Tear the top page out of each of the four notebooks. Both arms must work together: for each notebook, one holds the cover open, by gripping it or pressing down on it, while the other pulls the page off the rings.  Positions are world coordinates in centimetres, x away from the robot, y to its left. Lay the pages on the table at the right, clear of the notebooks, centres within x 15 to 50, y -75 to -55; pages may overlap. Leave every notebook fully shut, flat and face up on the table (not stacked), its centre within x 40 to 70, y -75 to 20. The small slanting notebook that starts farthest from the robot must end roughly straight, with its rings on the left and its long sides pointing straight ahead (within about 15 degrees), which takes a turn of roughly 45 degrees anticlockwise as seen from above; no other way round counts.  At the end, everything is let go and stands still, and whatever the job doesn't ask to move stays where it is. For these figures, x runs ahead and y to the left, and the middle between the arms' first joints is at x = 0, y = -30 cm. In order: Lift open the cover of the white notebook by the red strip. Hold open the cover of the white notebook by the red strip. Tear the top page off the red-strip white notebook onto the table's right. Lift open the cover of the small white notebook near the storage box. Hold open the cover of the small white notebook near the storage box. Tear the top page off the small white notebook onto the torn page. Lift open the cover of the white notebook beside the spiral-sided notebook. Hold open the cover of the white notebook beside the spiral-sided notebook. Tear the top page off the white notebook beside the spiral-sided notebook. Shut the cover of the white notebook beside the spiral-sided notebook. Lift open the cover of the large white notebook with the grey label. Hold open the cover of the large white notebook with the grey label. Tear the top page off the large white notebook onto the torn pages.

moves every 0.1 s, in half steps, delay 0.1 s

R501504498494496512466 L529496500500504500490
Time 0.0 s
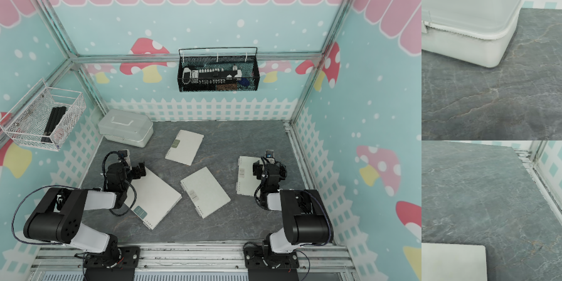C550 R566693380529534590595481476095 L403696383493538592600500508095

R504506493487494524466 L557494499502508501490
R509510486474488549481 L607486500502516501494
R506510482465482572500 L640480501505518503500
R500524473454476586500 L653472504507518503500
R483544463444468597500 L654470508507516503500
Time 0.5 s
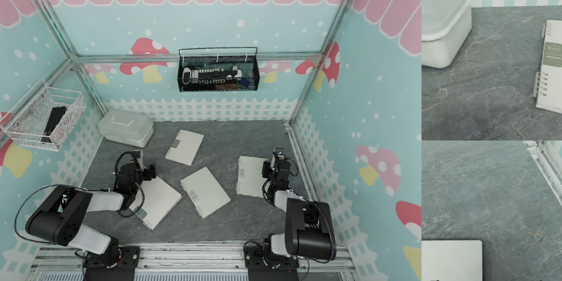C550 R572691380519545587598499479061 L422694381506537593600501494086

R469558454439464602500 L648474509505512503500
R462558449438462607500 L647478507505512503500
R456554444440462606500 L649478507505512505500
R454544443446464603500 L649480505505512505500
R446556451462470576500 L651480506505512505500
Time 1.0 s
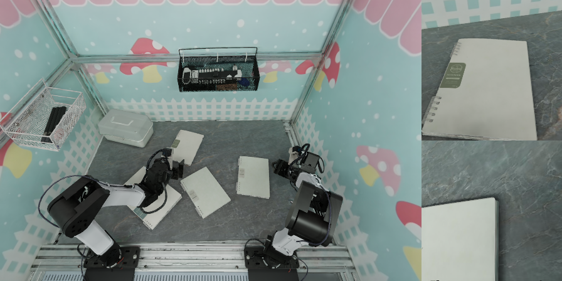C550 R577699376475569568587547485061 L458689382522533592597502476086

R440572461479478550500 L653480504503514505500
R443570466490486529500 L655482503503516505500
R458560477496490517500 L655484503504518507500
R475544487502494510500 L640488503504516507500
R483538490505494505500 L625494500502514510500
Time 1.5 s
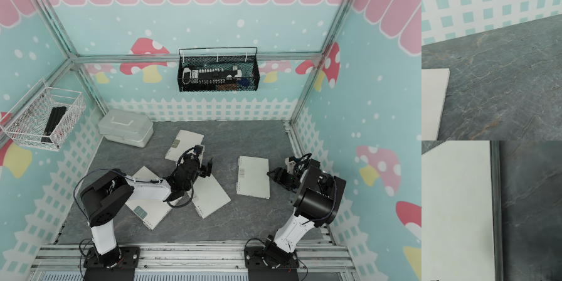C550 R571712371453568556574565483061 L492684382536529589592503461086

R483544479501496504500 L595498501502510510500
R483558469495496505500 L572500502500508510500
R484558467489498505500 L539506501500504510500
R486556464485498506500 L517508502500500508500
R485558460478500503500 L506510499500500508500
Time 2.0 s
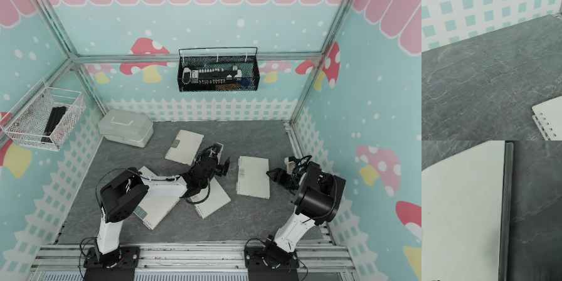C550 R570712373451561562574567492060 L508683383542529586589505455086

R484556458478500503500 L506508499501500506500
R484554458476502503500 L506506501
R486554458474502504500 L506506501
R486554458474502504500 L506506501
R486554458474502504500 L506506501
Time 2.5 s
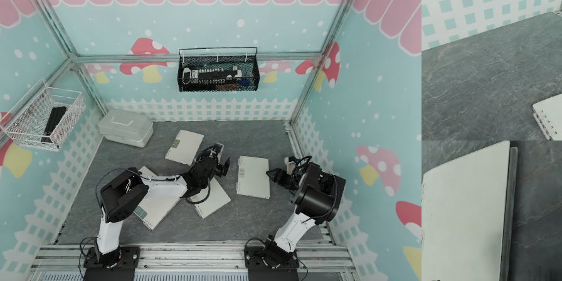C550 R570712373450559563574567495060 L508683383542529586589506454086

R486554458474502504500 L506506501
R486554458474502504500 L506502501
R486554458472502504500 L506496499
R486554458472502504500 L502492500
R486554458472502504500 L500494502
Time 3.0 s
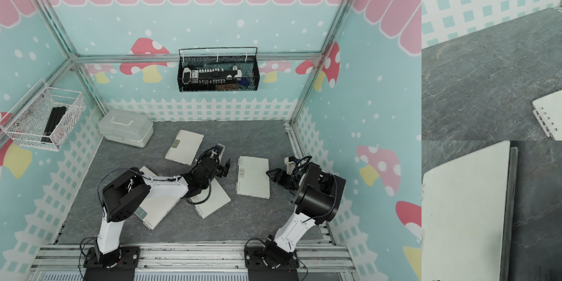C550 R570712373450559563574567495060 L509685382542530586588508454086

R486554458472502504500 L500494502
R486554458472502504500 L500494502
R486554458472502504500 L500494502
R486554458472502504500 L500494502
R486554458472502504500 L500494502
R486554458472502504500 L500494502
R486554458472502504500
R486554458472502504500
R486554458472502504500
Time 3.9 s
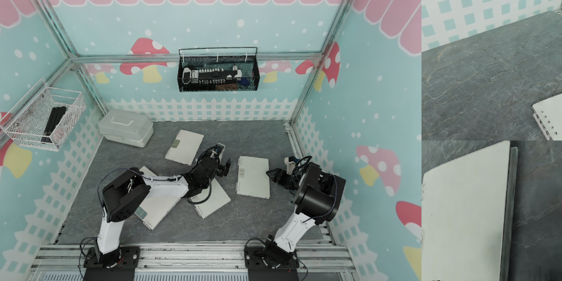C550 R570712373450559563574567495060 L509683383542529586589508455086

R486554458472502504500
R492538481472502504500
R497520505472500504500
R483520508474502504500
R467522501476502503500
R449518491481502504500
R444512488483504506500
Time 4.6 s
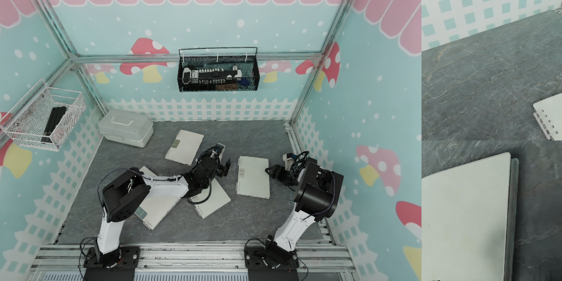C550 R568712377450563559575566493060 L509684383541530586589508455086

R445506486483504506500
R452498486485506506500
R460486489488506509500
R465472490491504514500
R472452492498504535500
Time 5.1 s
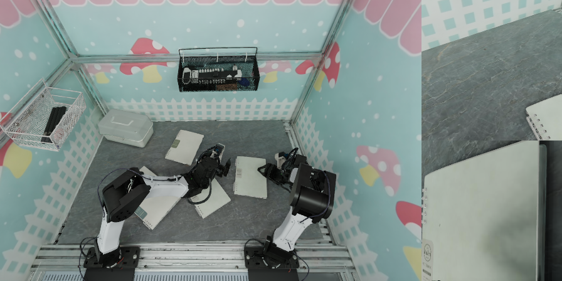C550 R560711377449565557573567489060 L509684383541530586589508455086

R472438492502502555500
R464418494506500570500
R460404495509498576500
R447400500511496575488
R436402500513494573488
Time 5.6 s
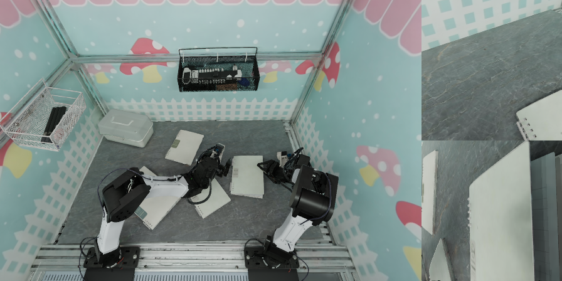C550 R556702378435547560551585488058 L509684383541530586589508455086

R428434500509494547485
R423460505507492521491
R440486508505492497483
R465508508502496483487
R495522505499502469465
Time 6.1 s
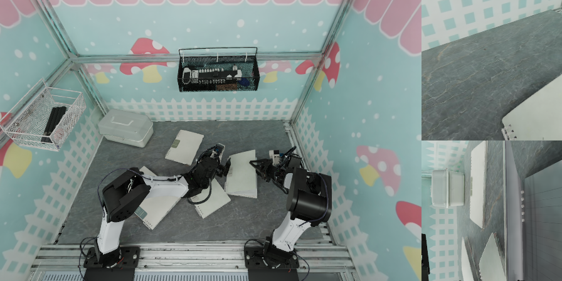C550 R543696378425532558534594492032 L509684383541530586589508455086

R510528500497504462472
R522524497497502462489
R523518495496498466500
R519510496497498476500
R511504493496498484500
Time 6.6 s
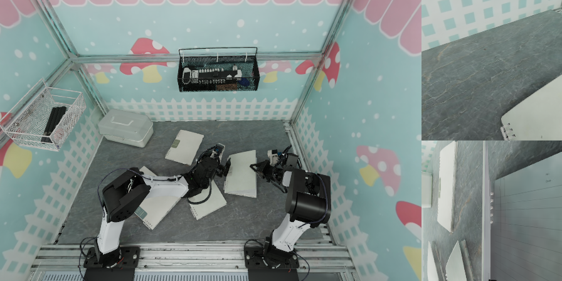C550 R545700379433546558551585491002 L509684383541530586589508455086

R508506492496502491499
R506508492494502493499
R506508492494502493499
R506508492494502493499
R506508492495502495499
R506508492495502495499
R506508492495502495499
R506508492495502495499
R506508492494502493499
R506508492494502493499
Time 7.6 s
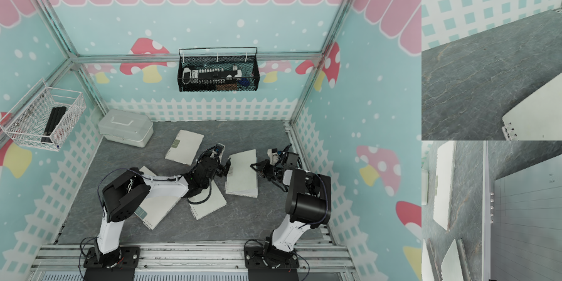C550 R545700379434547558553584492002 L509684383541530586589508455086

R506508492495502495499
R506510492495502495499
R507510494495502495499
R507510494495502495499
R505510495495502495499
R507510494495502495499
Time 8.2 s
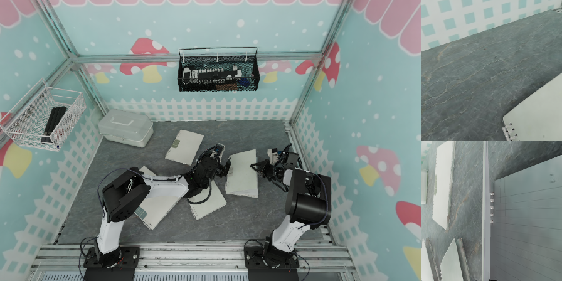C550 R545700379434548558553584492002 L509684383541530586589508455086

R506510492495502495499
R506510492495502495499
R507510494495502497499
R505510495495502497499
R505510495495502497499
R507510494495502497499
R505510495495502495499
R505500513497508497499
R506490534497512497499
R515490566497524497499
R524492595499534496499
R530498612498540499499
R531498618498544500499
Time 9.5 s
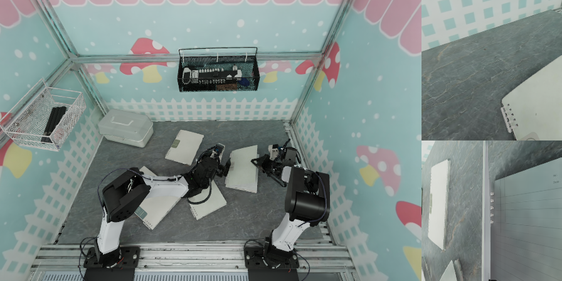C550 R547699387441550563555582486002 L509684383541530586589508455086

R531498610499540502499
R531500598499538502499
R526502576499530502499
R520500561500524502499
R513502538499516502499
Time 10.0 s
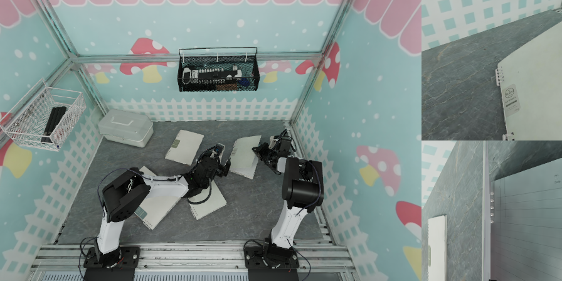C550 R551699405453551573552582476002 L509684383541530586589508455086

R510502524499510502499
R496502509501508504529
R484504500501506506529
R458482506501504506540
R439460512501502506531
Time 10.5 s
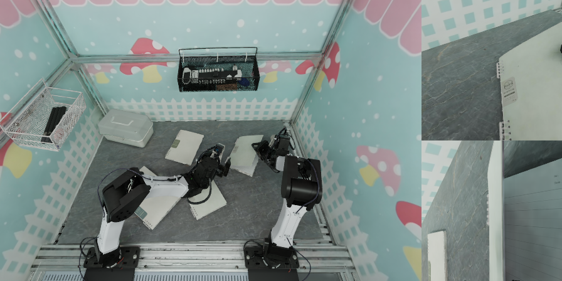C550 R551699407458551575550582472034 L509684383541530586589508455086

R433422548502500500534 L515500493
R439390582501500494518 L529502485
R453392597498502484510 L557504470
R460430585489504478500 L575516460
R476502547478506483500 L565536495495498505500
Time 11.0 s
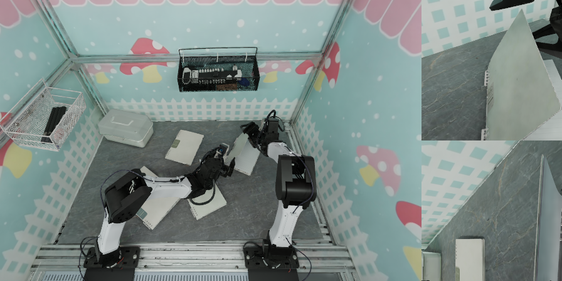C550 R538679421457548576554582479074 L516680380543527586588507453086

R488548521471506488500 L545548537493496506500
R500558500474504494500 L525556574493494506500
R502538500485502495500 L515558593493492506500
R502516501493502497500 L510552580493496506470
R501506504 L513546558493500506470
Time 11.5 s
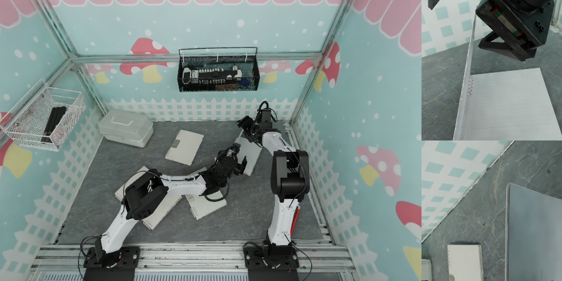C550 R535681425461558571557576469075 L527684387542527587589507455079

R499504506 L509536529493502506483
R500502508 L505530513495504505500
R500502508 L499528506495504505500
R500502508 L499528504495502505500
R500502508 L499528504495502505500
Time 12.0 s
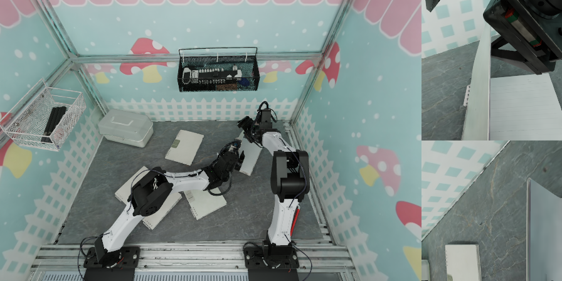C550 R535682424461559571558575468075 L529686392541527587589507455056

R500502508 L499528502495502505500
R498502509 L497528505495502505500
R497502507 L497528505497502505500
R499504504 L497528505
R501504504 L497526505
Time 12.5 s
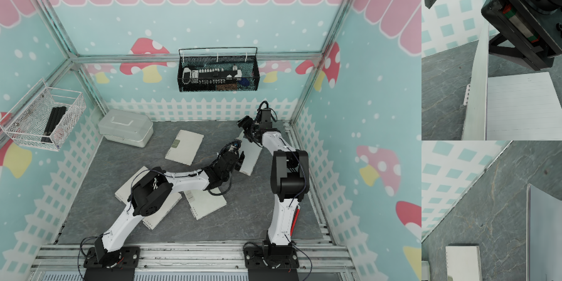C550 R535682425462559571558575468075 L529686392541528587589508455056

R501504504 L497526505
R500504502 L497526505
R499504502 L497526505
R499504502 L497526505
R499504502 L499526502
R501504504 L497520503
R500504502 L497512503
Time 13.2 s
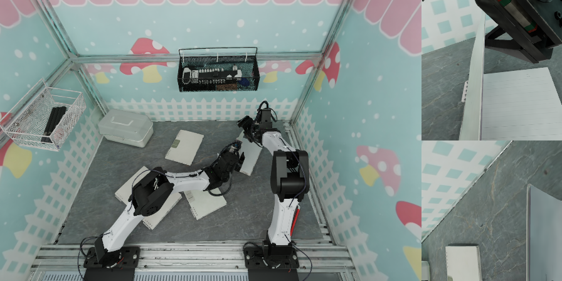C550 R535682425462559571558575468075 L529688392542529586588508454056

R500502502 L495506505
L495504505
L495504505
L495504505
L495504503
L495504503
L495504503
L497504503
L497504503
L491502512501500506467
L485500522505502513467
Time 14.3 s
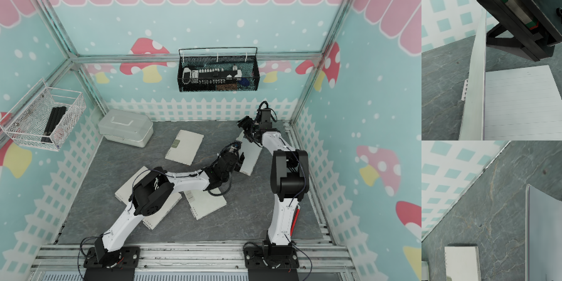C550 R535682425462559571558575468075 L529689393542530586588509454041

R517488494502500500515 L482498521505502511482
R536476488502500500515 L485498516504500507500
R570454474500500500509 L489496507
R599434459 L492496502
R595450431 L486494503498502499500
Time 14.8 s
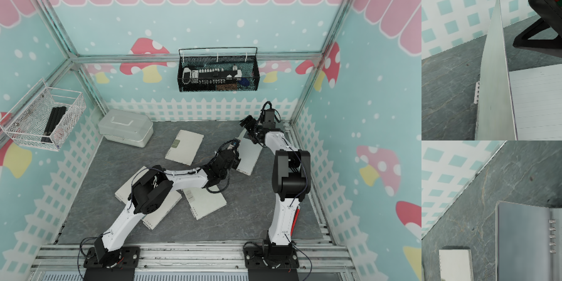C550 R542683424464561570558574466090 L526689396541530586588514454024

R576474411507496503500 L477490507497500495500
R551518392505492503470 L468486513496500493500
R545550391503490503470 L465474516497500488500
R539562403507490503483 L463458517495500477500
R539558413511490502500 L461444517494500466500
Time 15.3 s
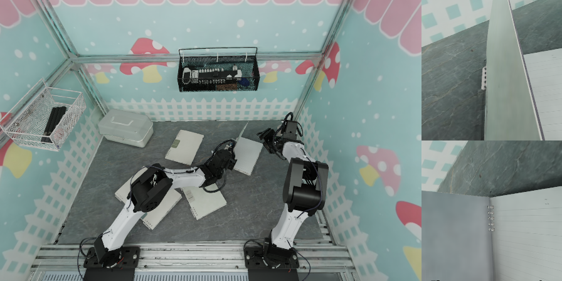C550 R560688407466563569557573462061 L522695398540535585587514453024

R523564431515490501500 L461432517492498455500
R508572447518490500500 L461428519489498445500
R496564481518490500500 L462432521486498440500
R492560508516492500500 L461442519483500436500
R484550520515494501500 L461448519481500437500
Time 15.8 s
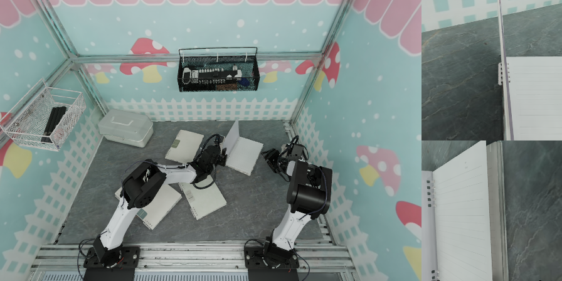C550 R566708395464562570557573463061 L511696403545535582589488456024

R474546510511494502500 L463452517481502435500
R461542499509496502500 L467452516481502435500
R450548495 L470454513483502434500
R444538505497500505500 L474454512483502434500
R440528518489502507500 L478458509485502436500
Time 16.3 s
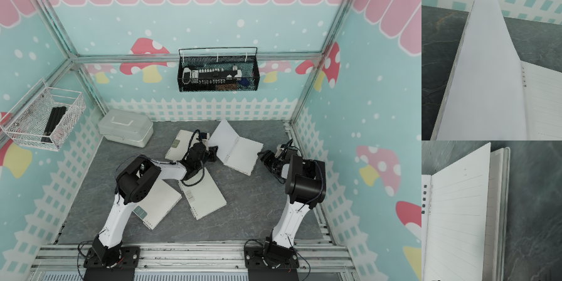C550 R562711400464555575561575474060 L502700408552533579583458463024

R447518512481504508500 L479464509486502438500
R458508504481506508500 L481474508485502442500
R470498495483506508500 L478486511485502446500
R472486494485506507500 L472502513485502452500
R468476495490504510500 L470518511484504458500
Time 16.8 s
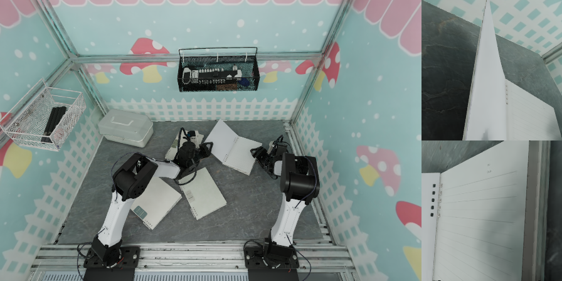C550 R554711405464557574560575472060 L496697411560523577565430470024

R466464495493502514500 L469522509484504465500
R471450498507502531500 L477512505490504474493
R474438502517502545500 L484500502494504481493
R472420504530500561491 L495492495499504488480
R470408503537498572491 L501492494500504492483
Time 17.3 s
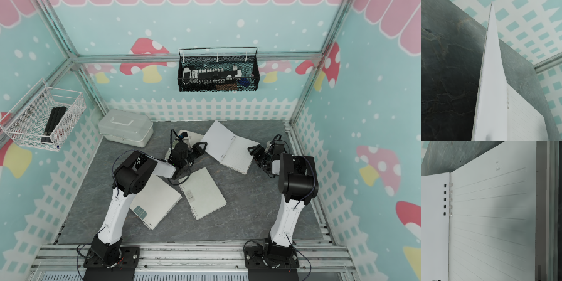C550 R549708406459552575551581471058 L490701415562519576554419476011

R461412509534496566480 L502496491499504494495
R448420514530494557485 L496512493
R440450516517492529463 L500514492
R435480513506492507470 L502512489
R456512506490494482478 L504512489
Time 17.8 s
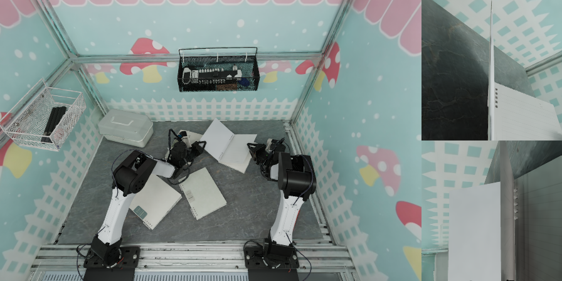C550 R544698409449527582525596484015 L489699415564516576551418474002

R480532503479496464494 L504512489
R494536491477496464500 L509512486
R498522482484494473500 L516512480494504501499
R518510471486496485500 L513512478494506501499
R539510464488496491500 L506512480494506501499
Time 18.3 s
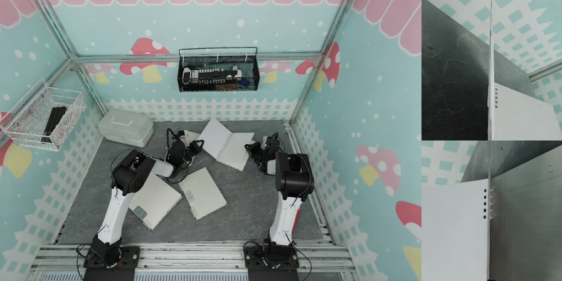C550 R542702412454540579541589479001 L487699417562516577551418475002

R565510460488496494500 L502510481494506501499
R592506462490496494500 L495510487496504501499
R613490464492498494500 L488508491
R628476468496502491500 L473506500
R631458474499506488500 L458506512499494504499
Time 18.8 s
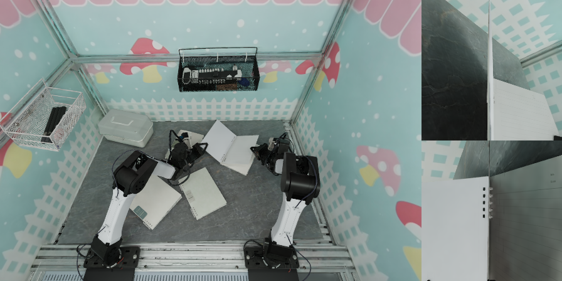C550 R550702407447543573539589477001 L493700412568516571547416474002

R635442481503512485500 L441506522502488508499
R619448491504516483500 L431508530502484510499
R600458499506522480500 L424512536503478512499
R592468506508524480500 L421518541501474514499
R555476500505516487500 L436502535502476510499
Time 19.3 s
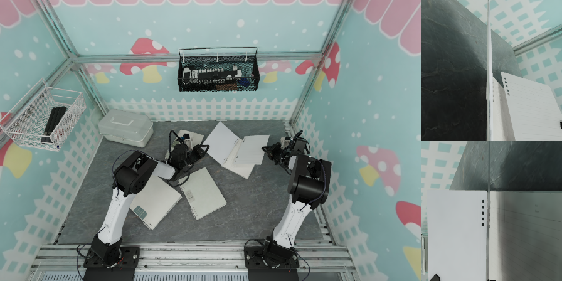C550 R566698404449545573541588475001 L492700411571516568545415473002

R505480495503502493500 L467498518504484509499
R490480494 L483500506502490510499
R490478494 L484500504502490510499
R490476494 L484500504502490510499
R490476494 L484500504502490510499
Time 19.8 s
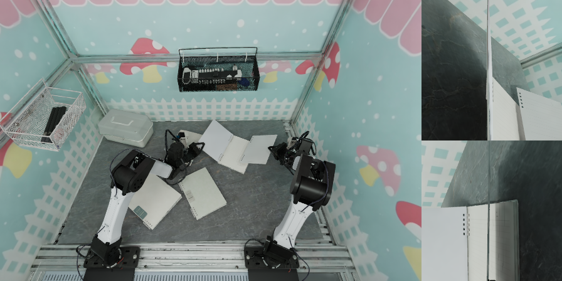C550 R571698405455546576544586473001 L488700414568516571546415475002

R490476494 L484500504502490510499
R490476494 L484500504502490510499
R492476494 L486500503502492510499
R492476494 L488500503502494508499
R492478494 L491502504501496506499
R492484494 L492504502
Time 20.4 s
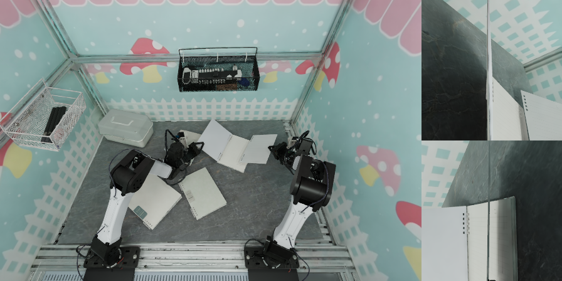C550 R571697405455546576544586474001 L487700414566516573548416475002

R492486494 L494504501
R493486496 L494504501
R492486494 L494504501
R493486496 L494504501
R493486496 L494504501
R493486496 L494506501
R493486496 L494506501
R493486496 L496506501
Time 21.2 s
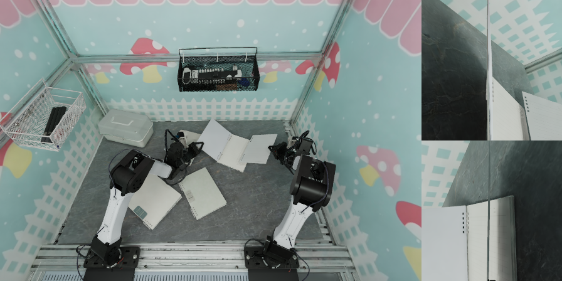C550 R571697405455546576544586474001 L486700414565516574549417474002

R495486495 L496506501
R495492495 L496506501
R497498495 L496508501
R497504495 L496506501
R497504495 L496506501
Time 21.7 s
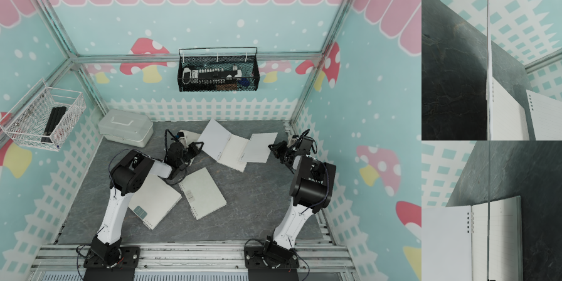C550 R571694405455545577545586475001 L486700414565516574549417474002

R497504495 L498506500
R500500484499510502500 L498506500
R503492470499520502500 L498506500
R514486443499542502500 L503496505500500510499
R525476431500562502500 L509486510504500519499
R535476422502576501500 L521468522512502534499
R544478422506586501500 L534454531519504547499
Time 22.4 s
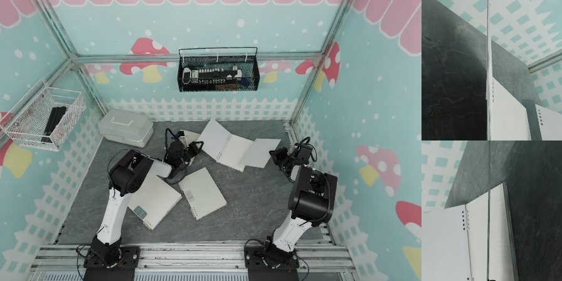C550 R570693393469548582539585465001 L486698415564518574554420473002

R552488422506592501500 L543448537525506554499
R557496419504596501500 L547446536527508555499
R565504415505598503500 L556448528529512553499
R567510409505600503500 L563452524529514553499
R566530413505594503500 L572458520530516549499
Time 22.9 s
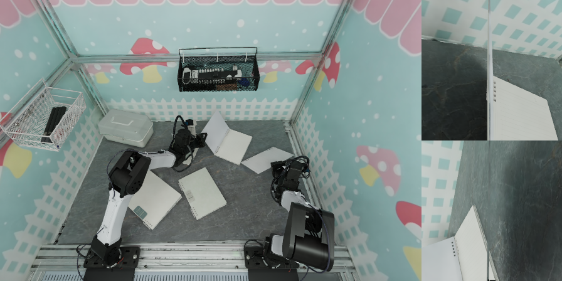C550 R573691376511547588521585452001 L492690423557528577577449461002

R561544418502586501500 L580464518531518546499
R552552443502564501500 L583480514531520544499
R543548465504544501500 L584486509531520544499
R533536484506528501500 L579488515529520536499
R523526493506518501500 L576484519529522528499
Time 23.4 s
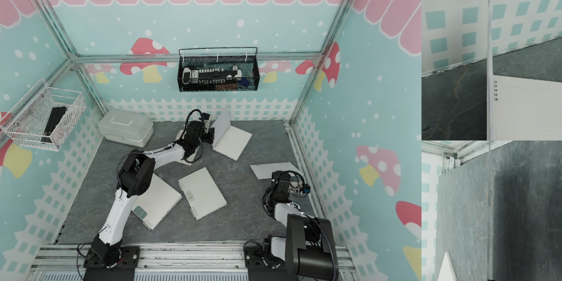C550 R579700364541548577503584446001 L502686427552534578585489448002

R516512496513514501514 L563486531520522514499
R513510495515510501509 L550488540513522503499
R511506495508510500527 L542486538504520493499
R510498500502508501519 L537486528501520487499
R510504500480508501527 L530486522498518484499
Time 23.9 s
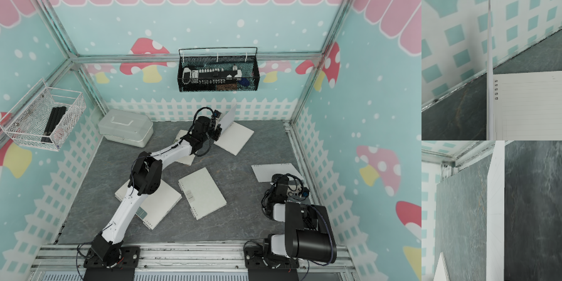C550 R580702364544546577501586448024 L509686434553535578580509441002

R509518496457508500516 L528488514498516484499
R508538480453508501509 L528488506498514482499
R507566451451506499500 L529488500498512482499
R507580424457506500500 L528494496498512482499
R508566420467506497500 L528500496498512482499
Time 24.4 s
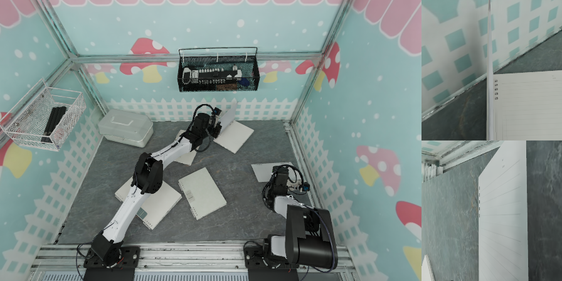C550 R580703364544557569501577436045 L509686437554536576579510439002

R509538422479506497500 L530508495496512482499
R510514426485506497500 L528516496496512482499
R512508444489506498500 L528516496496510482499
R511516460487506499500 L528514496496510482499
R508532472484504500500 L528514496496510482499
